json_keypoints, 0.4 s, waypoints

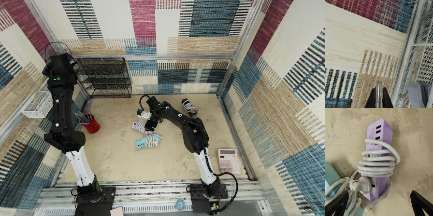R 394 23 94, 13 40 -91, 94 -34 -2, 92. L 488 522 465, 41 90 -16, 23 -27 -93, 9. Camera -113 -55 890, 63 -1 -78, -3 -100 -1
{"right": {"points": [378.8, -25.2, 202.6, 341.6, 42.2, 94.9, 447.0, 4.2, 93.0]}, "left": {"points": [438.5, 414.1, 484.6, 491.6, 517.5, 451.6, 484.9, 525.5, 478.9]}}

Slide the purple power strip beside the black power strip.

{"right": {"points": [378.9, -24.1, 205.5, 340.1, 44.5, 98.9, 446.7, 8.1, 96.2]}, "left": {"points": [439.1, 415.9, 482.1, 488.5, 522.0, 453.8, 483.9, 527.3, 472.5]}}
